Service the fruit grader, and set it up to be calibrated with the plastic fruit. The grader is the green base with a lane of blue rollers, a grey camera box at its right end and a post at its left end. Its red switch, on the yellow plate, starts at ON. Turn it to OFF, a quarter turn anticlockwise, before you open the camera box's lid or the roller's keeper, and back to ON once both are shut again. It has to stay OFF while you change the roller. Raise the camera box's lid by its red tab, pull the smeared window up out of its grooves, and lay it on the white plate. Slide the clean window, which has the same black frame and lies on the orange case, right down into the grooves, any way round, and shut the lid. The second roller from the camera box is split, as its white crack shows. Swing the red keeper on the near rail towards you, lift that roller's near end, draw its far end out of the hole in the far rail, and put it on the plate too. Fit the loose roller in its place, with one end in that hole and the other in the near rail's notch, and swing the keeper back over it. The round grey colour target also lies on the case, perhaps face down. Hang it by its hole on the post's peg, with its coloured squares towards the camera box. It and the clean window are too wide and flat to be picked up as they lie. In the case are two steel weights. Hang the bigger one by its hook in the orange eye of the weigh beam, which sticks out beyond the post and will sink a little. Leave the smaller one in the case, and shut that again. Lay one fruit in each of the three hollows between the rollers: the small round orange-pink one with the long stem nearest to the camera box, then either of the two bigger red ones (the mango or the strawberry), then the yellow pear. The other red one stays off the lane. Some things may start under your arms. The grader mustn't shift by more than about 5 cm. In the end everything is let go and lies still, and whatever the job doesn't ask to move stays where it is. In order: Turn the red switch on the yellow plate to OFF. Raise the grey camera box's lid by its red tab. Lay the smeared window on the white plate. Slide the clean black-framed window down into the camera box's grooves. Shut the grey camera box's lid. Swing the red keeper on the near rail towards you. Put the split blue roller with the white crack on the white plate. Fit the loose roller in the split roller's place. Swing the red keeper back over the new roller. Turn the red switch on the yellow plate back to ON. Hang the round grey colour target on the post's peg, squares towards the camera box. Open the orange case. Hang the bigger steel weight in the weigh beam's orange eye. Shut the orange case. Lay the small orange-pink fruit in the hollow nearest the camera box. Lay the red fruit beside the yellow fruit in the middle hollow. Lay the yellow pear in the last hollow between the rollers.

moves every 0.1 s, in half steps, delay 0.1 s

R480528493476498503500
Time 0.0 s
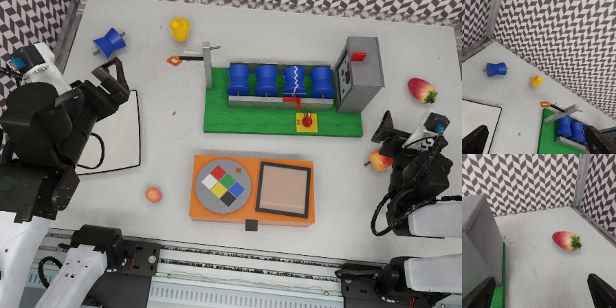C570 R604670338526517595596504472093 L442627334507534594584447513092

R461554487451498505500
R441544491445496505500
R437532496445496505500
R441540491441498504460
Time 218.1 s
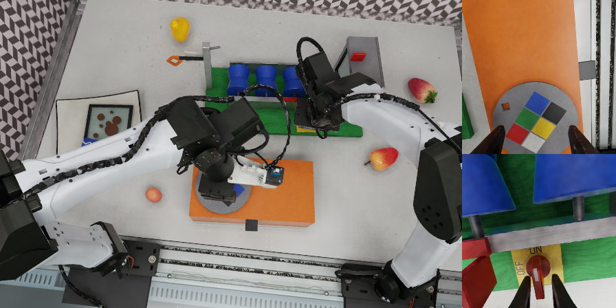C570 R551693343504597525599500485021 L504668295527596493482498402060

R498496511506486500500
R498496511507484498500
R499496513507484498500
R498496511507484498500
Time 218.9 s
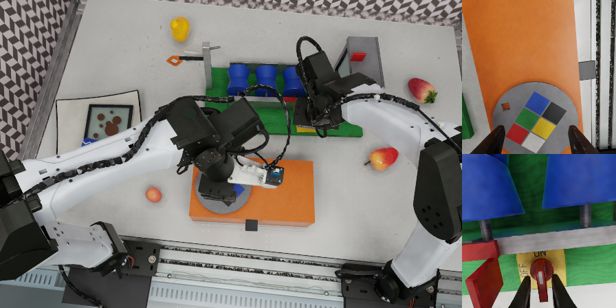C570 R550693344502596527599501490021 L504668295527596493482498402060

hold
R500496500
R502494501
R502494501
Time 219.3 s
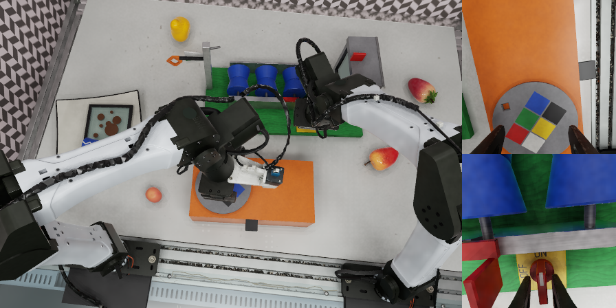C570 R551693344502596527600500492021 L504668295527596493482498402060

R502494501
R502494501
R500496500
R500496500
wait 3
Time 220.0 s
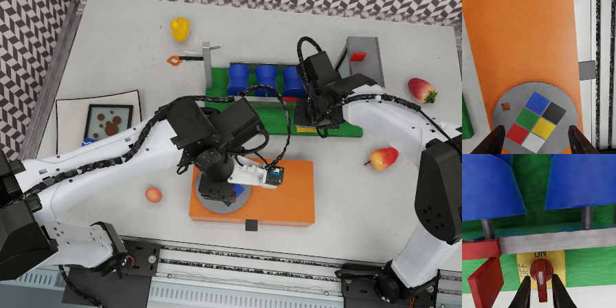C570 R551692344502596528600501492021 L504668295527596493482498402060

hold
R495474490500492500500 L521512500502498504500
R492446482500484500500 L543522500505496510500
R482426484509476502500 L561534500505496512500
R471420491516470506500 L565544504505496512500
R460434500523468510500 L542546507505494510500
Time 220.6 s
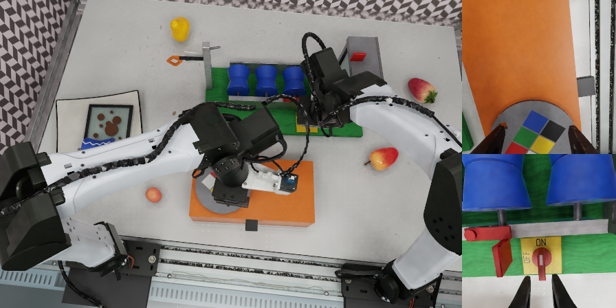C570 R550685343498595531600503496021 L511671293524597492479497402060

R452454498525464511500 L522544508505494507500
R449470501526464512500 L505536510505494504500
R447472509529462515500 L498534509505494504500
R445466518535462517500 L489540504502494507500
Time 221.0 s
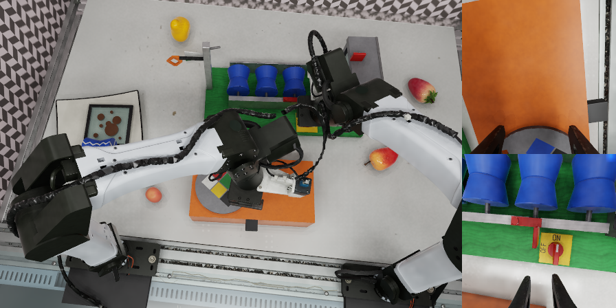C570 R545677342488591540599508511021 L516675293524597494480499402060

R443460522538462520500 L484544500499496510500
R446456525541462520500 L484538500499496510500
R449454527543464521500 L486532501499496510500
R451454529543464521540 L486526501501496508500
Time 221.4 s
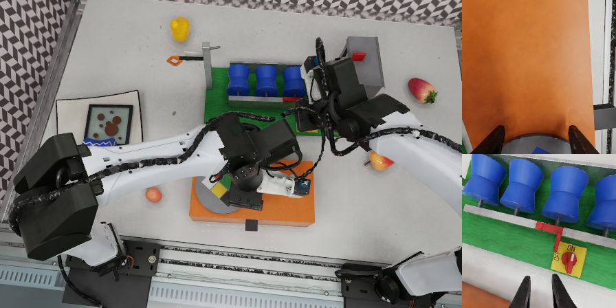C570 R540673342474583550595513527021 L516677294523597494480499402060

R452452530543462521540 L484524500501496508500
R454452531545462521530 L484524500501496508500
R460450534545462521510 L483524498501496508500
R464450532547462522506 L479520506499490507500
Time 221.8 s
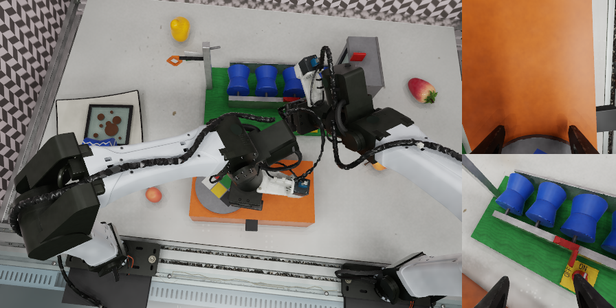C570 R535670343459572556588516544067 L516678294523597495481499402060

R464446532547462522500 L475512513499486504500
R467448529548462524500 L473506519500478503500
R468446528548460524500 L469506521500472503500
R472448529548460524500 L465506525499468504500
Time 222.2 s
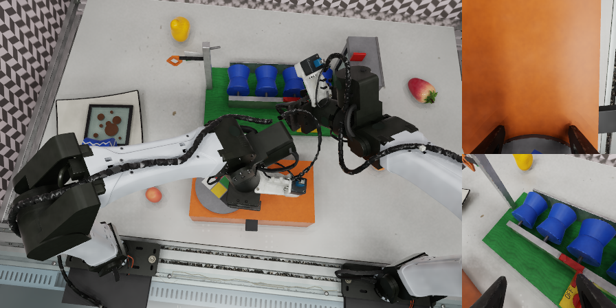C570 R533667346444559559579516559070 L515679294522597495486498401060

R474452530550460522500 L462506528500466506500
R476464527547460520500 L460506531500464506500
R480478525544460520500 L457506528499464507500
R486482522542460518500 L455506527499462507500
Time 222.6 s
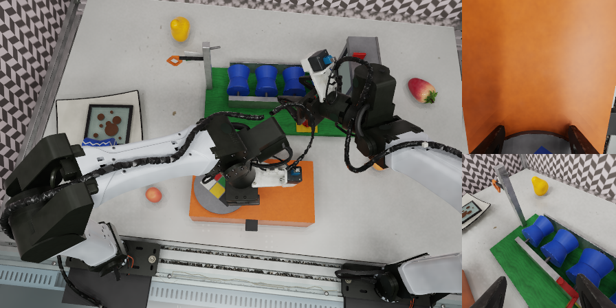C570 R532661350430541559568512572070 L513679297524597497500497400060

R489482522544460520500 L454506526499462507500
R496490523541464517500 L452506524501462508500
R500500524535468515500 L451506523499462510500
R497498516528476511500 L451506523498462509500
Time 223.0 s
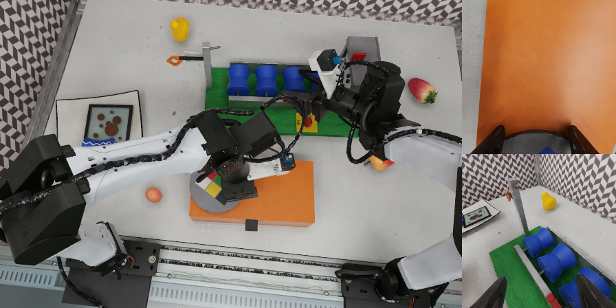C570 R533661353420527553557507582070 L510679300525597501516497401060

R491490511523482507500 L451506523498462509500
R485478505520486504500 L449506522498466509500
R486482507516490503500 L450506520498468509500
R489490509513492501500 L451508516498476509500
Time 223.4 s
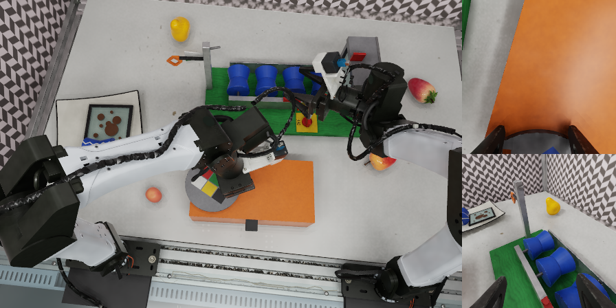C570 R534661354416521549551504586070 L507679303525597504531496405060

R491492511511494502500 L450508512499482510500
R492494509508496499500 L457508507499488510500
R495500503 L462508504499492510500
L467506501499494510500
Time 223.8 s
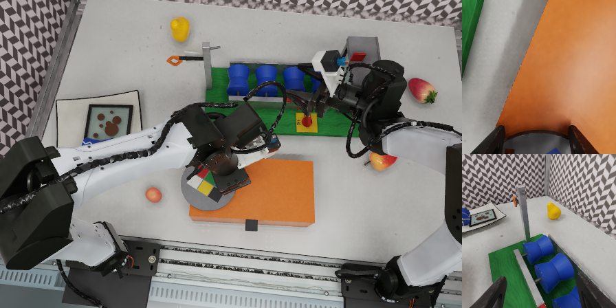C570 R533660355414518548549500587070 L504679304524597506537496407060

L467508501499494510500
L470502498497494513500
L473496495495496514500
L477472496495496512500
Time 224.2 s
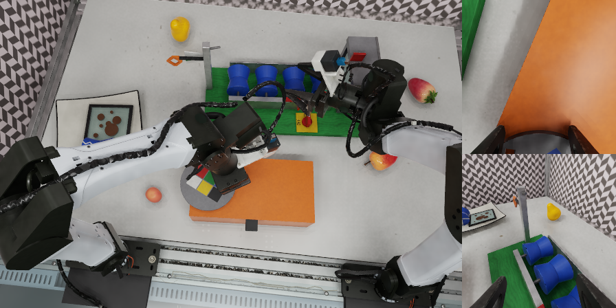C570 R533660355414518548549499587070 L504679305524597506538496408060

L483450495496498510500
L495430503499498504500
L509418511504498495500
L508438509
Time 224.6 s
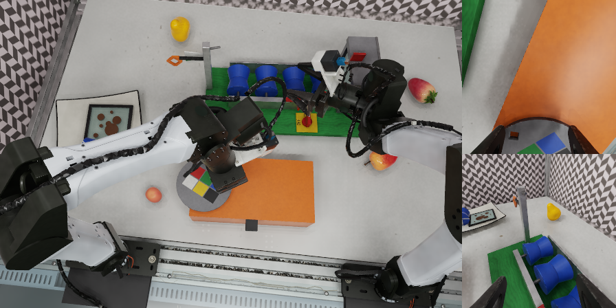C570 R533660355414518548549499587070 L501674304518598504539497408060

L502460504
L484468488488492487500
L472462481474484472500
L453458478465474458500
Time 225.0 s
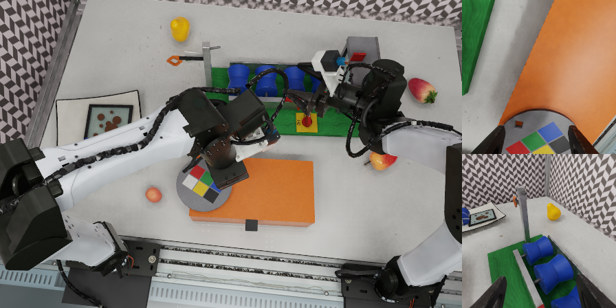C570 R533660355414518548549499587070 L500670305519598503542494409060

L443460468459472453500
L445464465456472451500
L455464466455474448500
L461468471457476446492
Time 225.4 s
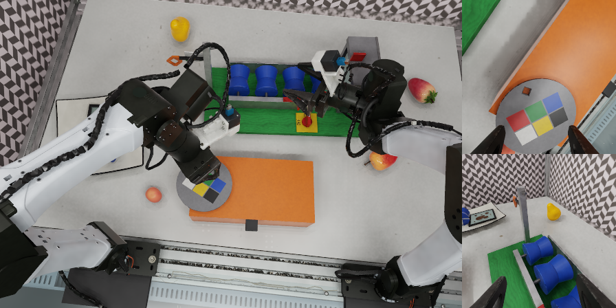C570 R533660355414518548549499587070 L488667303538592492557470423060

L466470475458478445492
L470472479461478445500
L473472485462476443500
L478474492463474441500
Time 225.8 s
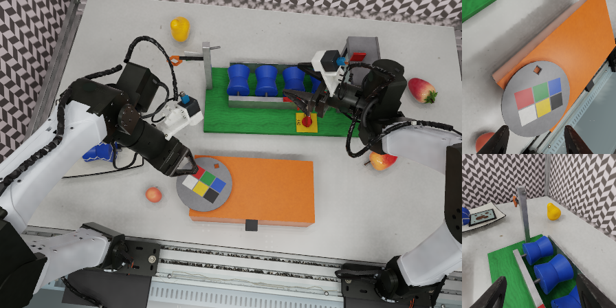C570 R533660355414518548549499587070 L478666303558580485563444445052

L480478498463474441500
L482484505463472441500
L485486511465470440500
L486492519468470443500
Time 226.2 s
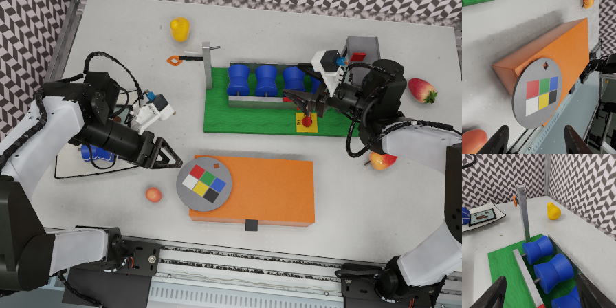C570 R533660355414518548549499587070 L471668305576563484557423471052

L486498525470468447500
L497504521479476457500
L507510514489482467500
L517510505497490476500
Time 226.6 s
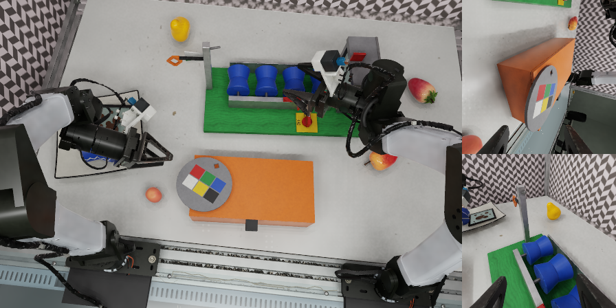C570 R533660355414518548549499587070 L468673307588545487545411494052

L520514502499494480500
L517504505502496483500
L513494509502496486500
L512484511503496487500
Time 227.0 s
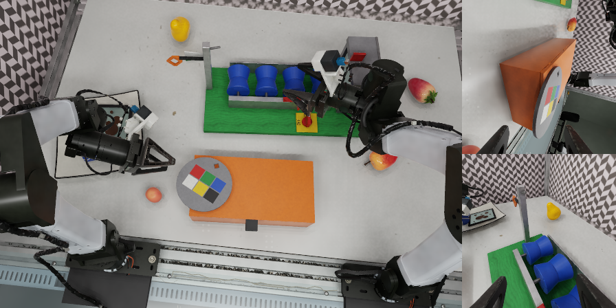C570 R533660355414518548549499587070 L468677306590542488542409497052

L512480508502496486500
L513480506502496486500
L513480506500496484500
L510482504501498487500
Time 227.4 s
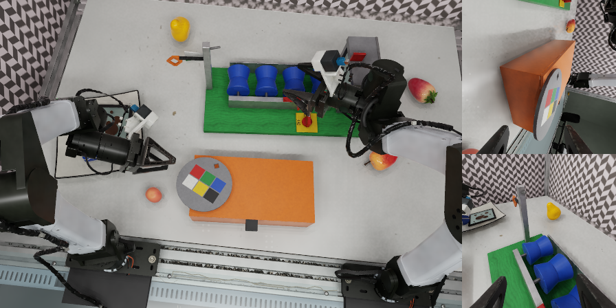C570 R533660355414518548549499587070 L469677307591541489540409496052

L507486501499498492500
L504490501
L503492500
L501496498
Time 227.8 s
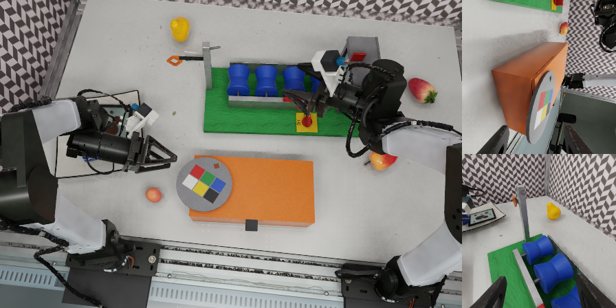C570 R533660355414518548549499587070 L470675307593537490536407497052

hold
hold
hold
L504508495502504504500
L508516491505506507500
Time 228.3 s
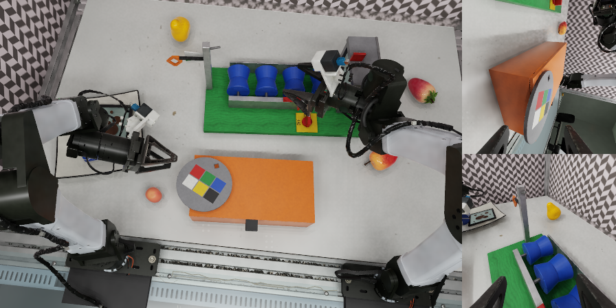C570 R533660355414518548549499587070 L470675307593536490536407498052

L512522486503506508500
L513528485503506508500
L516526488503504508500
L519524493503502508500
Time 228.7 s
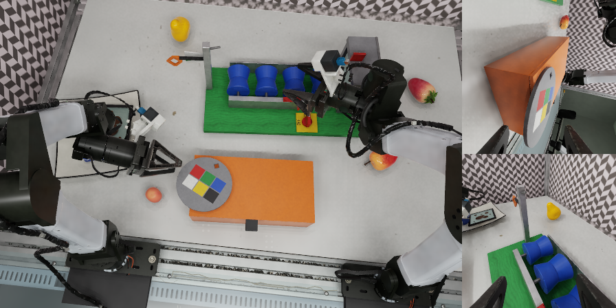C570 R533660355414518548549499587070 L473677305592537486536407496052

L523518498505500507500
L523514504505498507500
L524512503505498504500
L525510498
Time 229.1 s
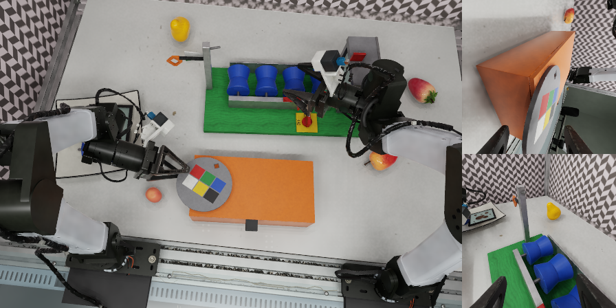C570 R533660355414518548549499587070 L477679302591539483539408495052

L517508502
L509504508
L502502515504496501500
L501502511
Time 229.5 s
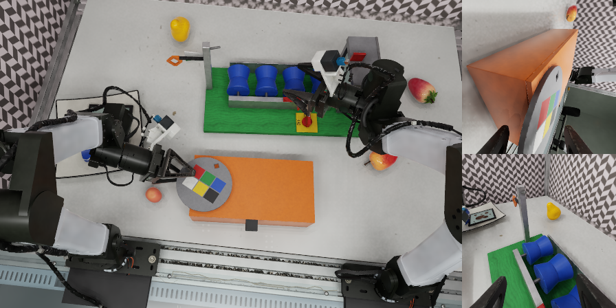C570 R533660355414518548549499587070 L480680301590540483540408495052

L501500508
L501500508
L502488507503498500460
L503478503500498500460
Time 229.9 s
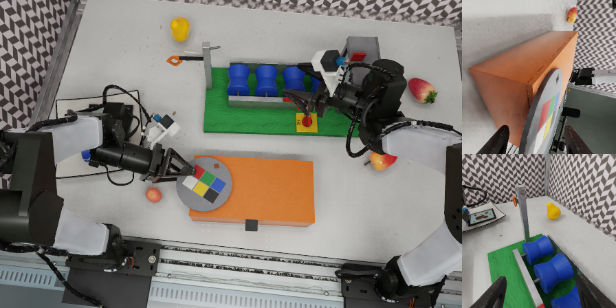C570 R533660355414518548549499587070 L480680302590540484540408495043

L504468498498498499467
L504464498497500500486
L501474498499502507491
L493494499500502518495
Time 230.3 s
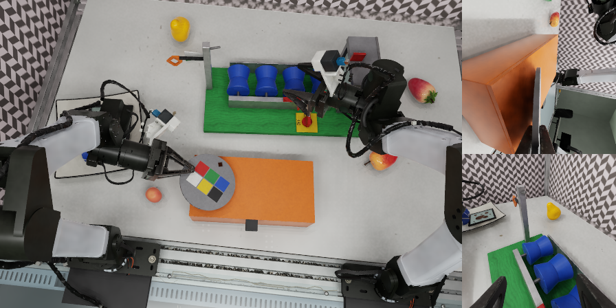C570 R533660355414518548549499587070 L482672302593533486532405495005

L493490499501502517500
L494484500502502515500
L496488502501502511496
L496494502499502507496
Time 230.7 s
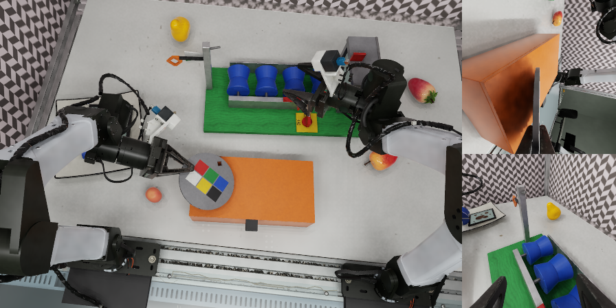C570 R533660355414518548549499587070 L482670302592537486537407493005

L497500500498500506496
L497502500499500507496
L496502502499500507496
L496502502500502506496
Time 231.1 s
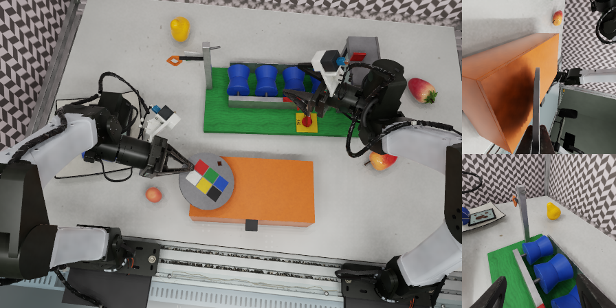C570 R533660355414518548549499587070 L482669302591538485538408494005

L497500503
hold
hold
hold
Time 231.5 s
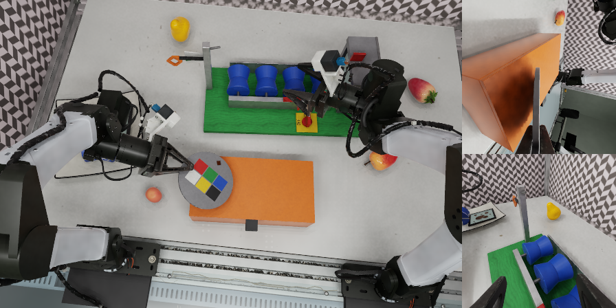C570 R533660355414518548549499587070 L481669302590540485539408494005

hold
hold
hold
L498474496496498499496
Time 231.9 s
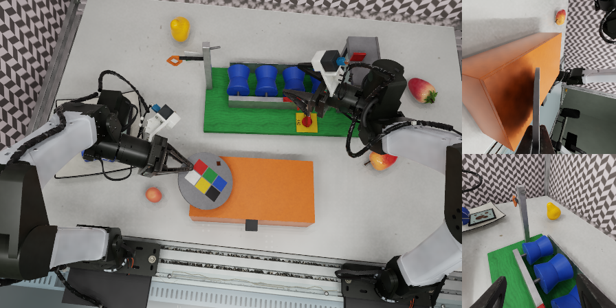C570 R533660355414518548549499587070 L481669302590540485540408493005

L499446492492498501496
L499424502495494503496
L498414511498490506496
L504418522509484514496
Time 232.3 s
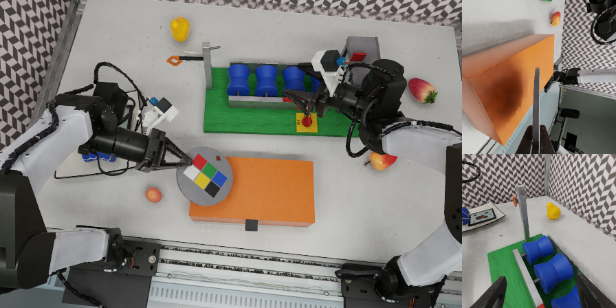C570 R533660355414519548549499587070 L481661304590541486540409493005

L512426532518476519496
L518442537530470524496
L521454552540462527496
L521470567544456528496
